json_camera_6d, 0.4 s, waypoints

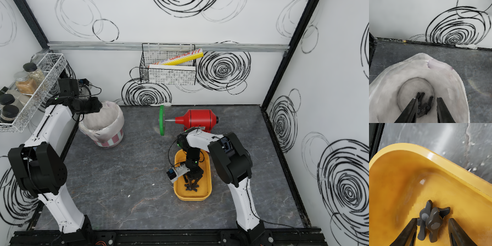R 23 273 881, -9 94 34, -49 -34 81, 42. L -406 -81 907, 10 -9 99, 99 -12 -11, 26. Camera 883, 1 -64 -76
{"right": {"position": [0.023, 0.273, 0.881], "rotation": [-0.870, 0.093, -0.484, -0.485, -0.339, 0.806], "gripper": 0.042}, "left": {"position": [-0.406, -0.081, 0.907], "rotation": [-0.130, -0.988, -0.077, 0.987, -0.122, -0.109], "gripper": 0.026}}

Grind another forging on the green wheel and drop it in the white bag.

{"right": {"position": [0.023, 0.276, 0.881], "rotation": [-0.870, 0.093, -0.484, -0.485, -0.337, 0.807], "gripper": 0.043}, "left": {"position": [-0.406, -0.082, 0.906], "rotation": [-0.130, -0.989, -0.074, 0.987, -0.122, -0.107], "gripper": 0.027}}
